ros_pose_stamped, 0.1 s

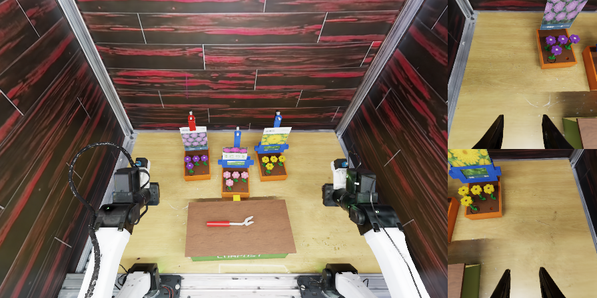R 265 -305 228, 71 -1 -71, -1 -100 1, 33. L 268 308 229, 71 0 -70, 0 -100 0, 43. Camera -116 53 914, 63 0 -78, 0 -100 0
right_pose: {position: {x: 0.2649, y: -0.3047, z: 0.2278}, orientation: {x: 0.924, y: -0.003, z: 0.382, w: 0.005}}
right_gripper: {position: 0.0326}
left_pose: {position: {x: 0.2682, y: 0.3081, z: 0.2293}, orientation: {x: -0.922, y: -0.001, z: -0.386, w: 0.000}}
left_gripper: {position: 0.0432}

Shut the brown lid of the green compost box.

finished: true
